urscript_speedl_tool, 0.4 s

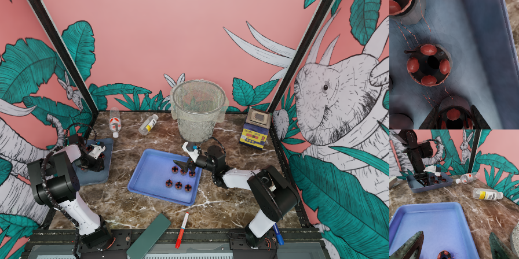R -39 732 446, -89 17 42, 41 -5 91, 80. L -466 884 452, 6 97 23, 98 -1 -20, 35. Camera 900, 3 77 63, 100 -4 0

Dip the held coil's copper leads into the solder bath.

speedl(in_tool([0.000, 0.000, 0.000, 0.00, 0.00, 0.00]), a=5) # right
rq_move(29) # right
speedl(in_tool([0.070, 0.119, -0.158, -0.41, -0.08, -0.10]), a=5) # left
rq_move(193) # left
